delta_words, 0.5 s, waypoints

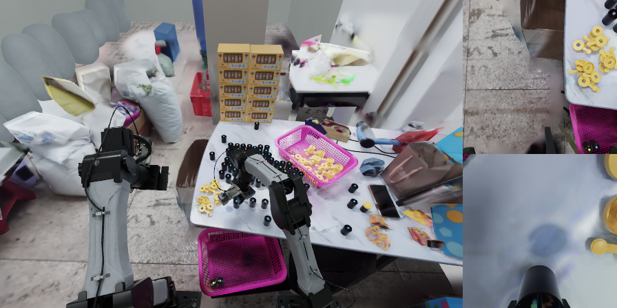R 27 806 467, -21 96 -18, -62 1 79, 27. L -246 529 379, 1 87 50, 100 0 -2, 92. Camera 846, 0 74 68, 100 0 0

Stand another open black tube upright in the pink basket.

R left 2 up 22 near 11 ccw 1 close 11 L right 0
